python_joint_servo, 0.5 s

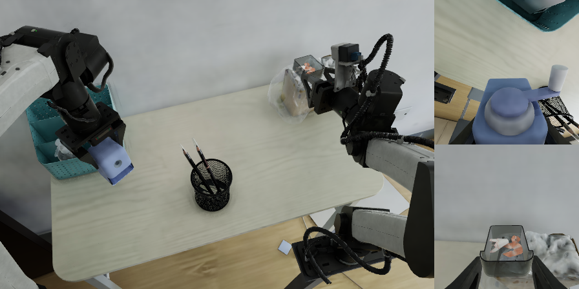R joints -18 65 19 33 -27 -2, 347 -341 189, 97 17 -19, 16 -99 -6, 55. L joints -28 104 96 -88 11 -62, 259 137 170, -19 -11 -98, 57 -82 -1, 57. Camera -122 2 740, 52 -13 -84, -23 -97 0
right.servo_j([-0.313, 1.129, 0.340, 0.572, -0.472, -0.042])
right.gripper.move(0.055)
left.servo_j([-0.488, 1.819, 1.671, -1.535, 0.185, -1.084])
left.gripper.move(0.057)

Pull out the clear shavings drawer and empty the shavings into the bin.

right.servo_j([-0.330, 1.154, 0.367, 0.661, -0.510, -0.044])
right.gripper.move(0.047)
left.gripper.move(0.045)
